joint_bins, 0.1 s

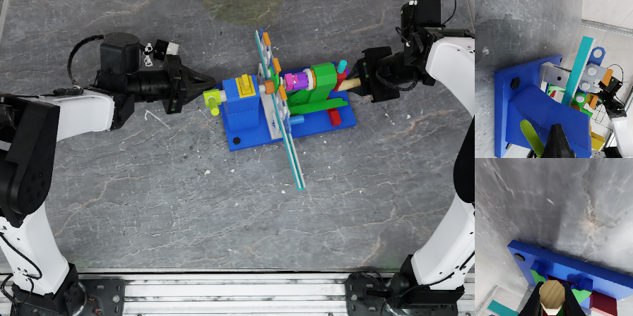R joints -1 115 79 -39 -25 76, 425 -246 51, 24 41 -88, -92 -20 -34, 20. L joints -15 116 57 22 54 -72, 407 52 87, 25 -91 -33, 30 -26 92, 0. Camera 3 6 815, 32 -1 -95, -1 -100 1

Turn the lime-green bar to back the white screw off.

128 128 128 128 128 128 39 126 128 117 141 126 126 0
